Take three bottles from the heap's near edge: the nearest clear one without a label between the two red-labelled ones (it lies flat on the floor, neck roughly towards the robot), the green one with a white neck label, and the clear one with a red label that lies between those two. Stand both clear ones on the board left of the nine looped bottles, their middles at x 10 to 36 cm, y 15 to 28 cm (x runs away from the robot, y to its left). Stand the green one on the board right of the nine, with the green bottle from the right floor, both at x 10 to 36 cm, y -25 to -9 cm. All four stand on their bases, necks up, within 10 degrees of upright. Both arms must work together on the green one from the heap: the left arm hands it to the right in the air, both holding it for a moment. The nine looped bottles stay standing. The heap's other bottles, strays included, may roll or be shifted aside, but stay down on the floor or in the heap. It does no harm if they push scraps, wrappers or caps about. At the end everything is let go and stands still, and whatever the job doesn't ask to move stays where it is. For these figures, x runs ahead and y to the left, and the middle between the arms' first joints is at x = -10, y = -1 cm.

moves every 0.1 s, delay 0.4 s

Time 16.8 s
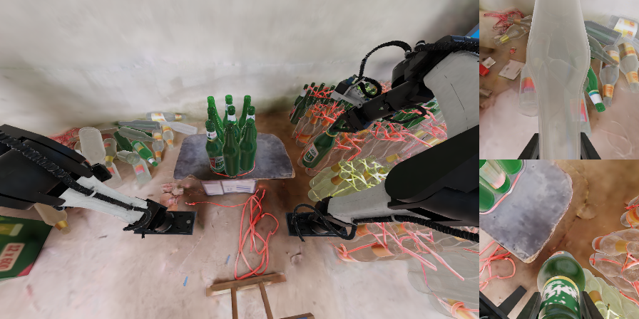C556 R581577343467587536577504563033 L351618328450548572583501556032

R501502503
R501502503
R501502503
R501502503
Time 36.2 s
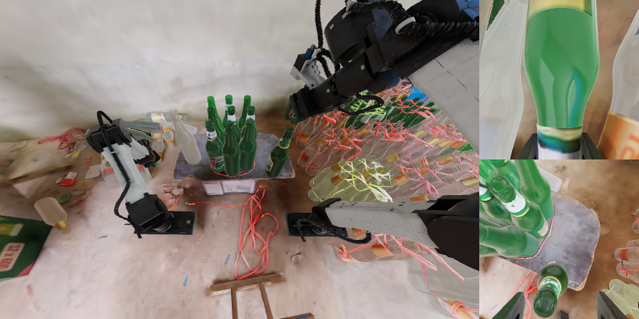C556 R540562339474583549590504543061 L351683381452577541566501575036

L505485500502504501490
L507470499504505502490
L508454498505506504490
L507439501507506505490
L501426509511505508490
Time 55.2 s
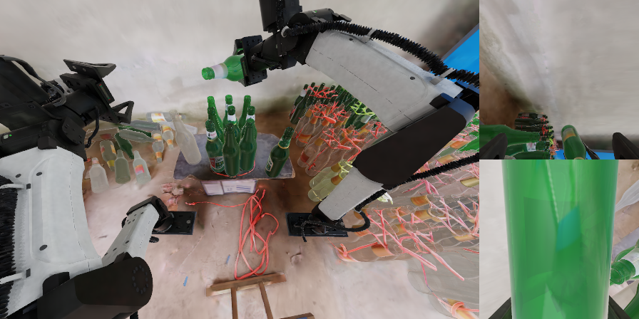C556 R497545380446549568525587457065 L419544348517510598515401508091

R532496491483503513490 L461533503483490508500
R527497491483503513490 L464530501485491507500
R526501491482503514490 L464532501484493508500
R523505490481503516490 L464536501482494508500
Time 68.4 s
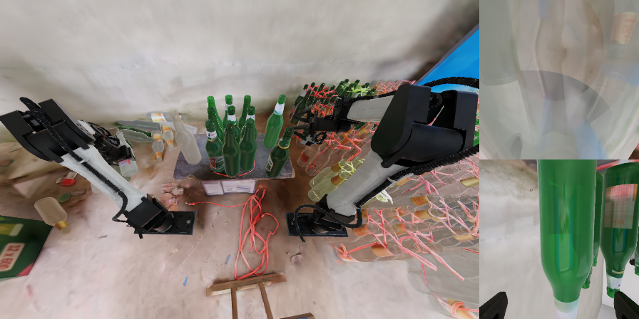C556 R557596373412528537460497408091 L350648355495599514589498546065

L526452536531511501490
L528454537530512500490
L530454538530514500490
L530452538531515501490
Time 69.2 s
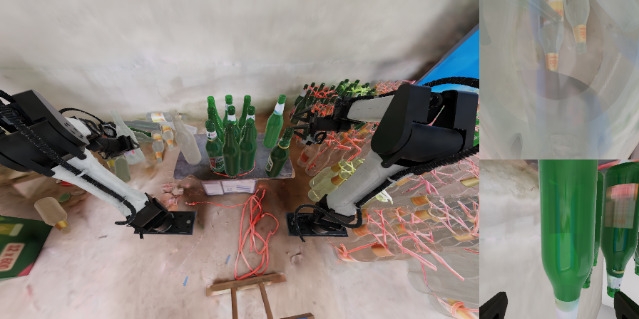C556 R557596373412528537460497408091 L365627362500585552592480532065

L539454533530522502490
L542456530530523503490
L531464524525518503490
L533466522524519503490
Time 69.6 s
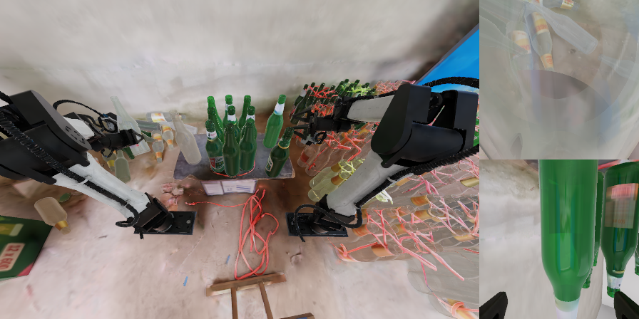C556 R557596373412528537460497408091 L376615369510569572595473512065

L536467522525521503490
L531470518521518503490
L537471517522520503490
L541472516523522503490
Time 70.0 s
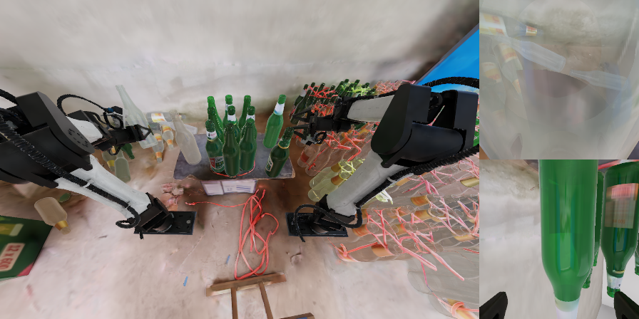C556 R557596373412528537460497408091 L387609374523554581595471492065

L535475513520519503490
L540477512520521503490
L542480511521522503490
L537484509519520502490
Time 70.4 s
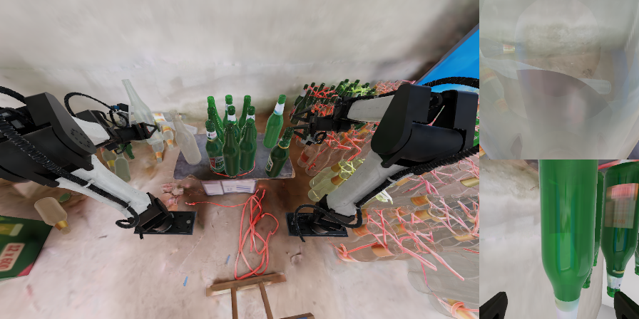C556 R557596373412528537460497408091 L395605377535543583593473475065

L542489508518521501490
L544494507517522501490
L539499506514520500490
L542504505513522499490
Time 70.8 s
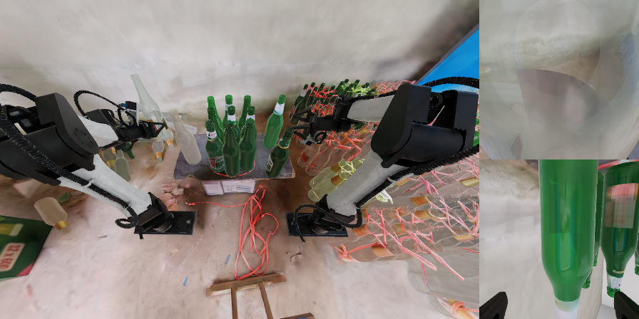C556 R557595373412528537460497408091 L405602379546534582589478460065

L544506503513523499490
L539506502512520500490
L543509501512522499490
L542510501513522499490
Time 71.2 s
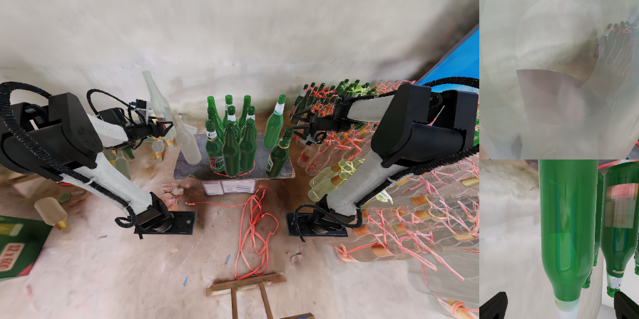C556 R557595373412528537460497408091 L418600381561523576579486441065

L535511501511519499490
L526517500509515499490
L517518500508511500490
L512520501507509500490
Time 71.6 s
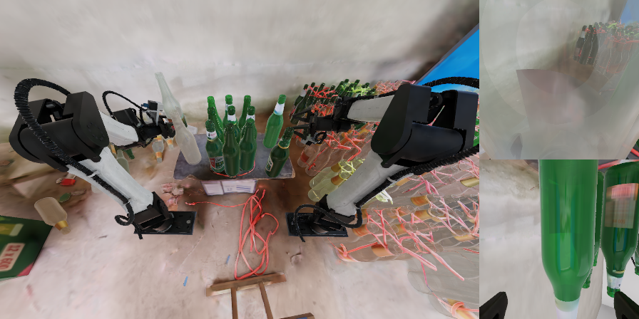C556 R557595373412528537460497408091 L430601382574517565567491427065

L510521500505507500490
L508519500504506499490
L507517500504505499490
L506515499503505499490
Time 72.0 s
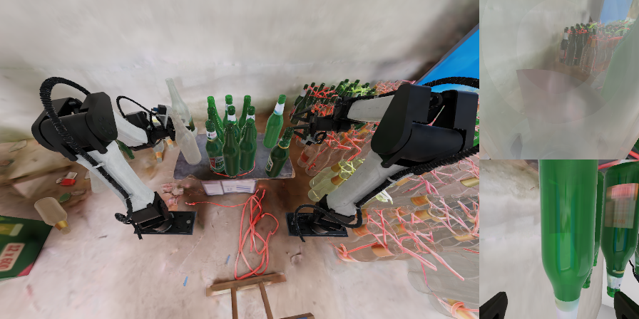C556 R557595373412528537460497408091 L437605382581513558559495419065

L506515498502505499490
L506515498501504499490
L506517498500504499490
L506519498500504499490
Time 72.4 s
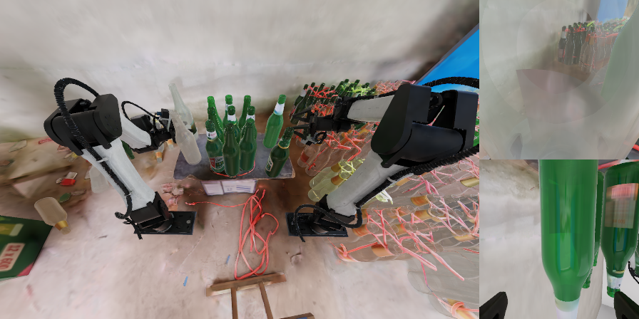C556 R557595373412528537460497408091 L437610383582512556557498418065

L506517497500504499490
L506514498500504499490
L506511498501504499490
L506510498501504499490
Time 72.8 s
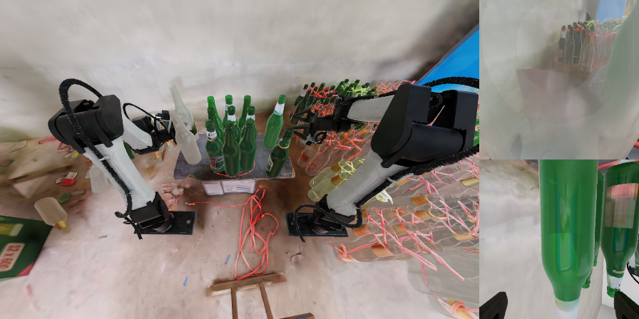C556 R557595373412528537460497408091 L438611383582511556556499417065

L506510498500504499490
L506511497500504498490
L506509498500503498490
L504505499
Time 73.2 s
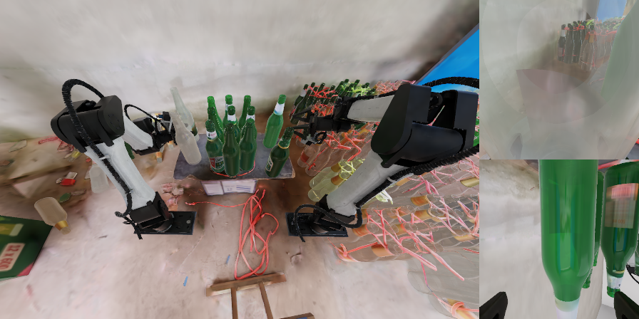C556 R557595373412528537460497408091 L438613383582511556556498417065

L502504500497501499490
L501504500496500499490
L500504500496499499490
L500504500496499499490
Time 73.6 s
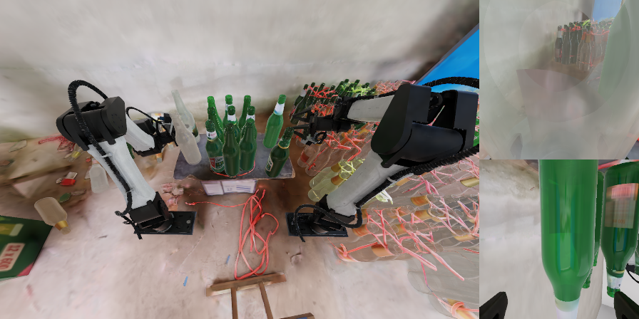C556 R557595373412528537460497408091 L438614382584510554554501416065

L500504500496500499490
L500504500496500499490
L500504500496499499490
L501504499
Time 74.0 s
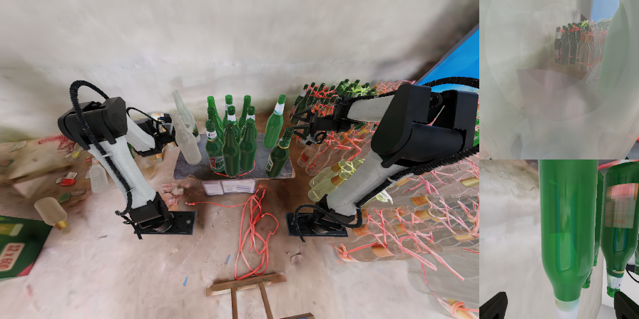C556 R557595373412528537460497408091 L439614382584509553553502415065

L500504499
L500504499
L500503499
L500503499
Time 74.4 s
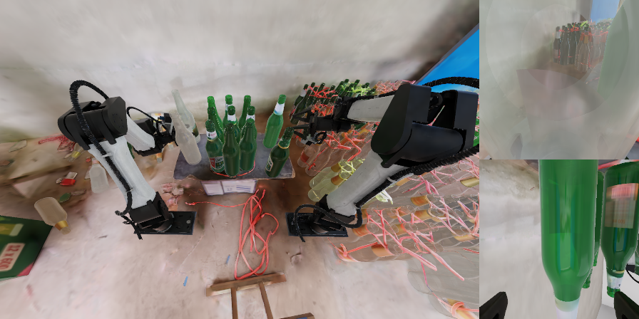C556 R557595373412528537460497408091 L439614382585509553553501415065

L500503500
L500503499
L500503499
L500503499
L500503499499499500528
L500503499499499500528
L500502500499499500523
L497496503503499501500
L496494504504500501500
L496494504505500501500
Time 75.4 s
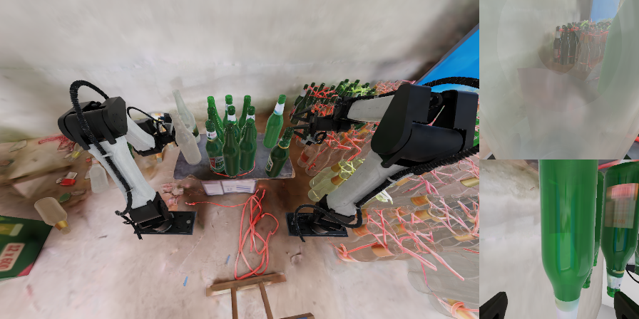C556 R557595373412528537460497408092 L439615382585510552553498415079

L490491500504499501500
L484488495504497501500
L477485490504496501500
L475482486504496501500
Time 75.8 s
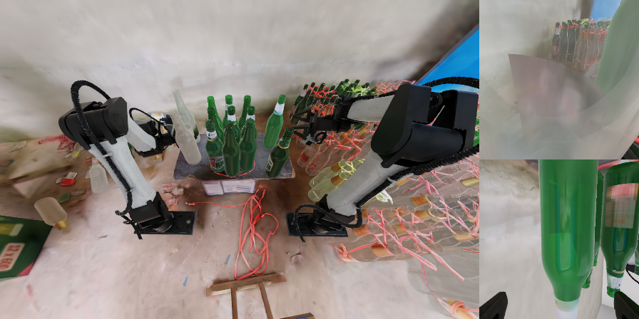C556 R557595373412528537460497408092 L440617381584511552553495415091

L480481485504497501500
L486484484503499501500
L491488484
L493490485501501499500
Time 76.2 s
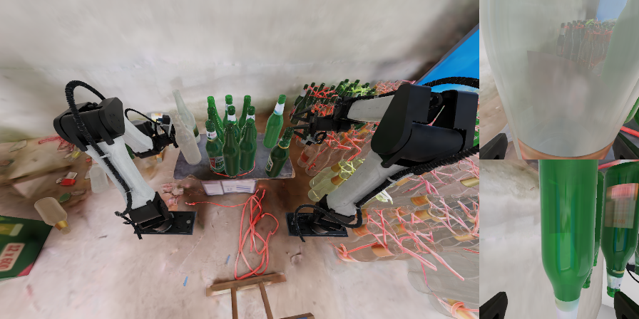C556 R557595373412528537460497408092 L435615380582511557557495418091

L494490486
L497491488502502499500
L497490489502502499500
L497490488503502500500
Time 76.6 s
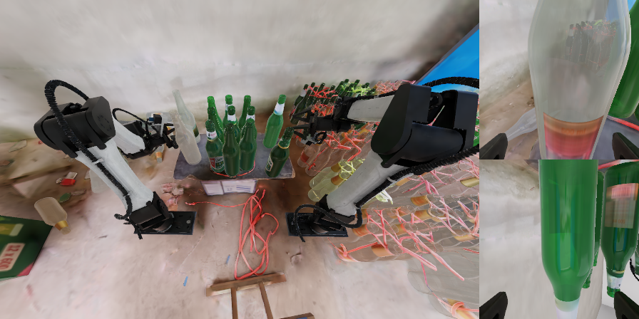C556 R557595373412528537460497408092 L429612378578512561562498422091

L496489488503501500500
L496490489503502500500
L499491490503502499500
L502492491502503499500
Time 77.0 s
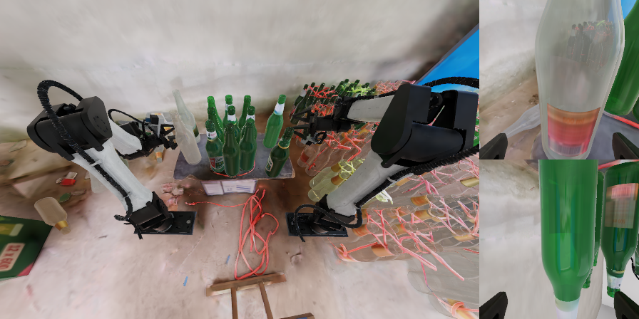C556 R557595373412528537460497408092 L427611377577512563563497423091

L503492492503503499500
L502491494503503499500
L502491494503503500500
L502490494504503500500
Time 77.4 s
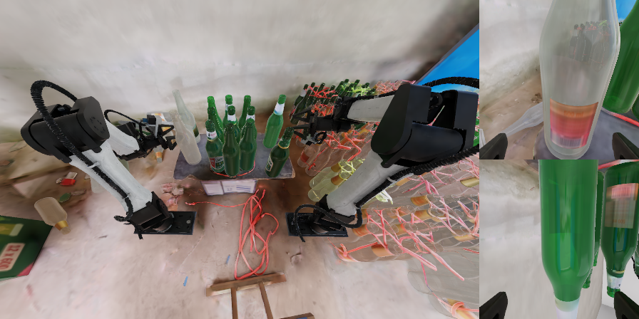C556 R557595373412528537460497408092 L425611375576512564565497424091

L502491495503503500500
L502495496
L501498498
hold
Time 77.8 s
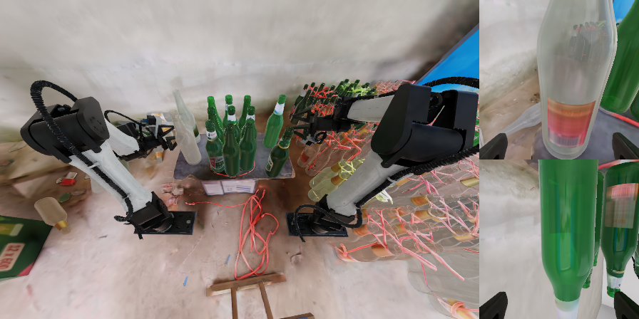C556 R557595373412528537460497408092 L425610375576512563564497423091

hold
hold
hold
hold
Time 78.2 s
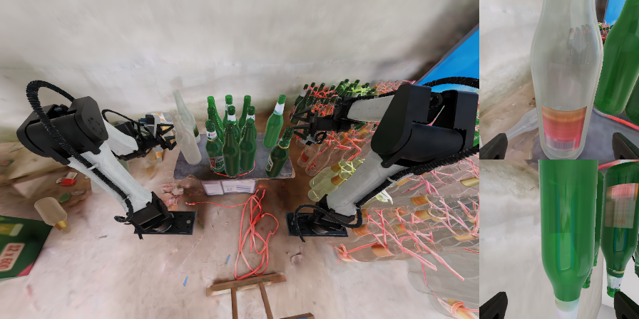C556 R557595373412528537460497408092 L426608374578510562562499422091

hold
hold
hold
hold
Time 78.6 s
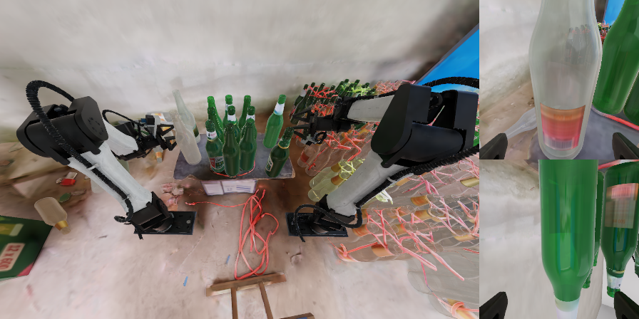C556 R557595373412528537460497408092 L426609373578510562562498422091

hold
hold
hold
hold
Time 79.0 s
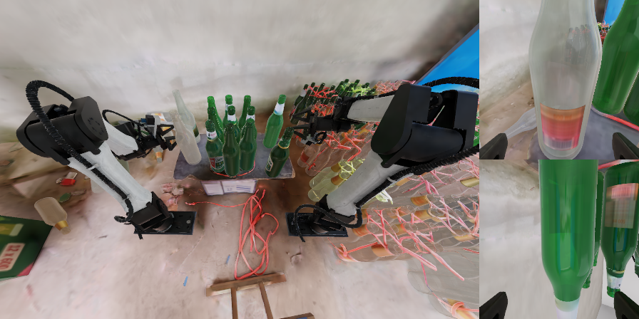C556 R557595373412528537460497408092 L426609373578510562562498422091

hold
hold
hold
hold
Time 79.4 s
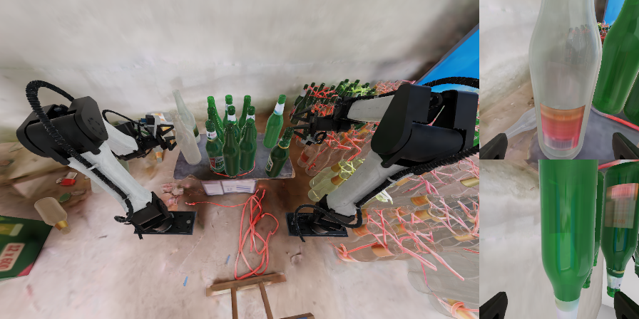C556 R557595373412528537460497408092 L426609373578510562562498422091

done
